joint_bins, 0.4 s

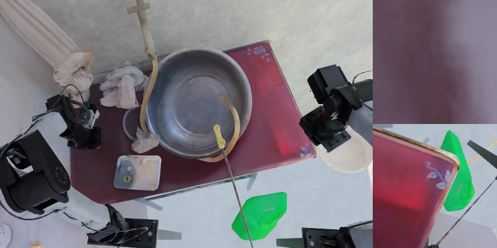R joints 17 88 70 -70 -1 73, 258 -229 130, 3 3 -100, -83 -56 -4, 0. L joints 28 103 58 -41 3 28, 279 448 14, 9 -1 -100, 0 -100 2, 19. Camera -5 -1 855, 39 15 -91, 6 -99 -14

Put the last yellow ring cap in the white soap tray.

128 128 128 128 128 128 0 107 76 106 100 125 106 32
